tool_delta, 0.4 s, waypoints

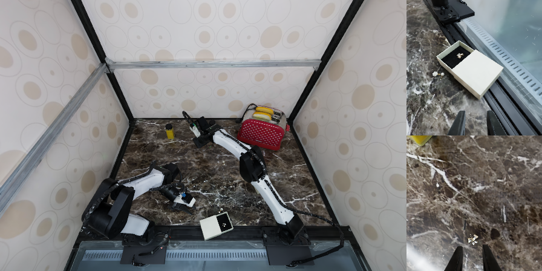R -31 815 630, -32 86 40, 78 0 62, 24. L -55 775 226, 73 53 -44, -52 0 -86, 25. Camera 870, 0 76 64, 100 0 0

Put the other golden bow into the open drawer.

R498499500499500500499 L500500500500500500499
